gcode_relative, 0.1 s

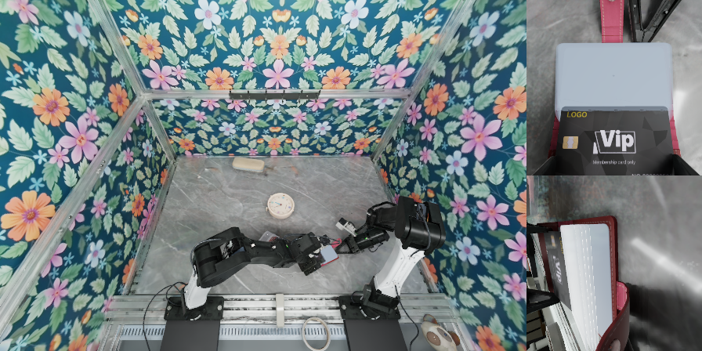R 200 -251 11, -16 79 -60, 22 -56 -80, 0. L 178 -128 29, 25 -55 -80, -91 -40 -1, 84. Camera -110 62 911, 62 0 -78, 0 -100 0

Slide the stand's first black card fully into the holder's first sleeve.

T2 G91 G1 X0.0 Y0.0 Z0.0 A0.0 B0.0 C0.0 S63.8
